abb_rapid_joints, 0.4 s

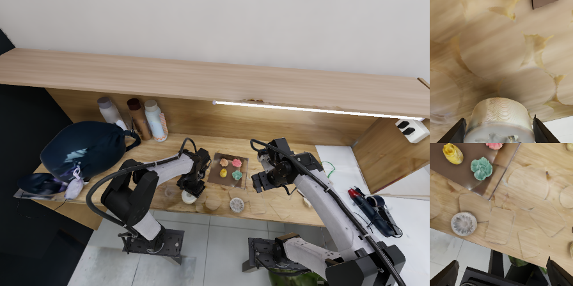R joints 20 68 64 -71 2 -3, 220 -170 182, 27 7 -96, 38 -92 4, 92. L joints -28 91 53 -56 0 -3, 211 137 44, -5 4 -100, -41 -91 -1, 68. Camera -111 24 802, 64 3 -77, 9 -100 3
T_ROB_R: MoveAbsJ [19.6,67.7,64.4,-71.3,1.9,-3.0], vmax, fine, tool0;
T_ROB_R: g_MoveTo 91.8;
T_ROB_L: MoveAbsJ [-27.9,90.9,53.0,-56.2,-0.2,-3.2], vmax, fine, tool0;
T_ROB_L: g_MoveTo 68.2;

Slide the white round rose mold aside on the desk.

T_ROB_R: MoveAbsJ [38.0,79.9,56.0,-62.1,2.0,-4.0], vmax, fine, tool0;
T_ROB_L: MoveAbsJ [-23.3,90.1,53.0,-54.7,0.4,-20.3], vmax, fine, tool0;
T_ROB_L: g_MoveTo 55.8;
